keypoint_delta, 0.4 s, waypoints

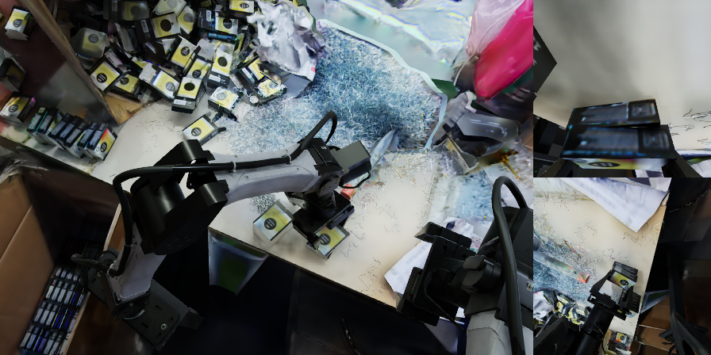R 232 599 117, -13 93 35, -38 28 -88, 91. L 128 765 216, 24 92 -31, 77 2 64, 67. Camera 800, 0 91 41, 100 0 0

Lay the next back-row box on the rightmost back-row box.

R500500500502499504498501497 L502484502512501510487500489
